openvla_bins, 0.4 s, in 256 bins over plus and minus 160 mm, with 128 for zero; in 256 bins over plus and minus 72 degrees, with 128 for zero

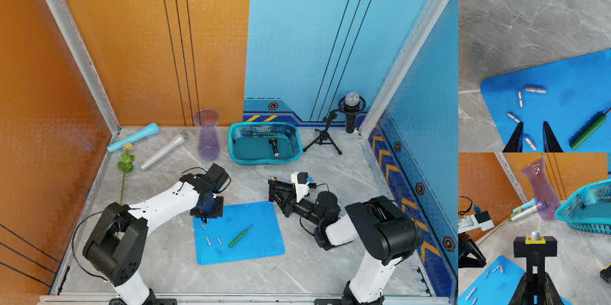R 154 135 913, -79 -41 46, 58 -26 77, 16. L -62 207 907, 9 46 88, 99 2 -11, 21. Camera 900, 1 -64 -77

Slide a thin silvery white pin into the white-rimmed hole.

128 128 128 101 114 144 0 125 135 136 125 125 127 59
